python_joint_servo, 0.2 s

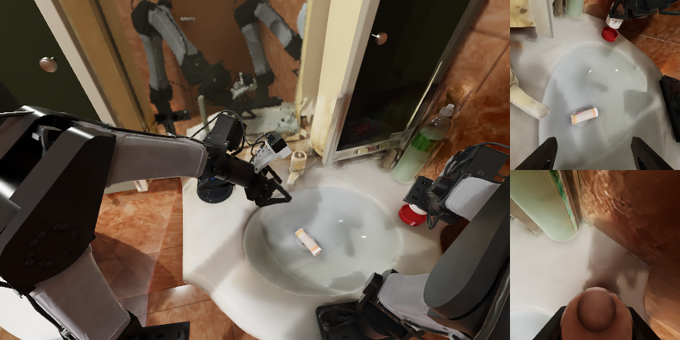R joints -48 71 31 -9 -1 -2, 222 -461 82, 46 -47 -75, -71 -70 -1, 53. L joints -33 102 60 -10 49 23, 273 -98 112, -9 -84 -53, -94 -10 32, 70. Camera -51 3 557, 66 -8 -75, -11 -99 0
right.servo_j([-0.835, 1.231, 0.548, -0.158, -0.025, -0.028])
right.gripper.move(0.053)
left.servo_j([-0.582, 1.787, 1.051, -0.175, 0.862, 0.394])
left.gripper.move(0.070)

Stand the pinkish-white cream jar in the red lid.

right.servo_j([-0.836, 1.242, 0.509, -0.120, -0.029, -0.036])
right.gripper.move(0.049)
